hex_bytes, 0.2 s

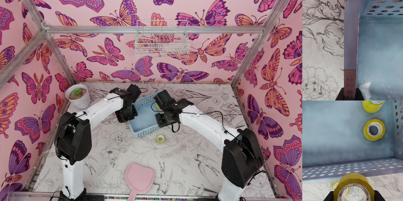R 59 689 410, -12 92 38, 94 -2 34, 45. L -138 735 447, -9 98 18, 90 0 43, 12. Camera 815, -1 79 62, 100 1 0

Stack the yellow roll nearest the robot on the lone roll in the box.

8F38E48967F9806800ACD800800800800800800FFF
